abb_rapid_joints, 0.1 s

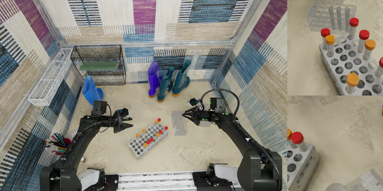R joints -4 73 48 -26 -52 -40, 311 -188 184, 42 76 -49, 85 -51 -7, 14. L joints -8 69 53 -41 55 56, 251 129 215, 18 -86 -48, -98 -18 -5, 35. Camera -107 58 887, 63 -1 -78, -3 -100 -1
T_ROB_R: MoveAbsJ [-3.6,72.7,48.3,-26.2,-52.1,-40.4], vmax, fine, tool0;
T_ROB_R: g_MoveTo 14.1;
T_ROB_L: MoveAbsJ [-8.5,69.1,53.4,-40.8,55.4,55.5], vmax, fine, tool0;
T_ROB_L: g_MoveTo 34.7;

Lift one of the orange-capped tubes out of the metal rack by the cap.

T_ROB_R: MoveAbsJ [-11.8,67.6,44.2,-22.5,-52.6,-40.2], vmax, fine, tool0;
T_ROB_R: g_MoveTo 10.5;
T_ROB_L: MoveAbsJ [-5.3,67.2,47.7,-45.9,56.7,61.7], vmax, fine, tool0;
T_ROB_L: g_MoveTo 41.9;
